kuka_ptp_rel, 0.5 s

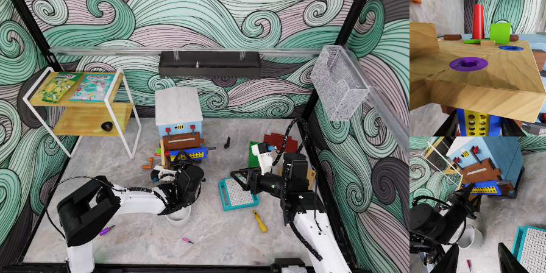R joints 2 56 41 -20 -50 11, 268 -168 244, 52 78 -36, 53 -62 -58, 46. L joints -52 111 59 26 -60 -112, 387 26 158, 97 15 -20, 20 2 98, 49. Camera -124 -68 885, 65 1 -76, 1 -100 0

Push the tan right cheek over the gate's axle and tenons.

R: GRIP(46.3)
L: PTP_REL {A1 0.57, A2 -1.22, A3 -2.01, A4 1.41, A5 0.52, A6 0.21}
L: GRIP(5.3)
